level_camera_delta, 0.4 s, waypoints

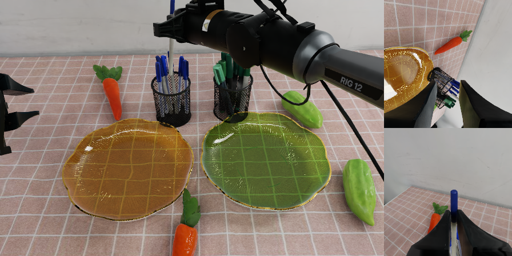R -38 272 555, -53 28 80, 85 16 50, 8. L -272 323 390, 23 61 76, -19 -74 65, 29. Camera 517, -2 70 71, 100 3 0

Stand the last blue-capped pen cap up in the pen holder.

R506561498501499501492 L500501500500500500501
